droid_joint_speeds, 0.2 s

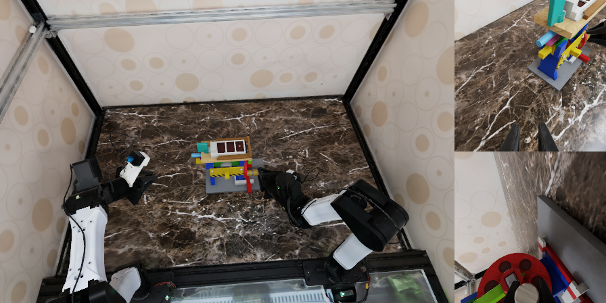R joints 35 95 22 50 11 108, 339 -107 71, 84 36 -40, -45 7 -89, 15. L joints 16 62 47 -40 50 48, 278 253 201, 57 -63 -53, -74 -67 0, 19. Camera -113 46 927, 54 -4 -84, -7 -100 0

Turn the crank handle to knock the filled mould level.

[0.01, -0.09, 0.00, 0.02, 0.04, 0.01, 0.86, 0.00, 0.00, 0.00, 0.00, 0.00, 0.00, 0.80]
